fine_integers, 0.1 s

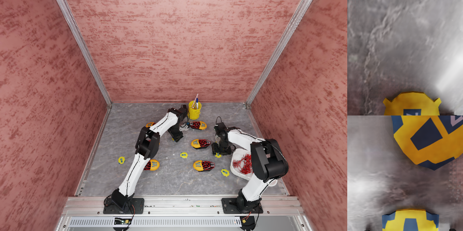R 284 -238 14, -1 0 -100, -1 -100 0, 60. L 405 42 14, -2 2 -100, -87 -50 1, 64. Camera -113 59 888, 63 -1 -77, 0 -100 1
28405,-23779,1399,31398,-208,-159,5999,40523,4192,1358,-27173,15712,411,6353

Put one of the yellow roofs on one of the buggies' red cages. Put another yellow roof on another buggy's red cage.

28487,-23925,1340,31389,-255,-135,5954,40504,4050,1749,-27173,15829,281,6472
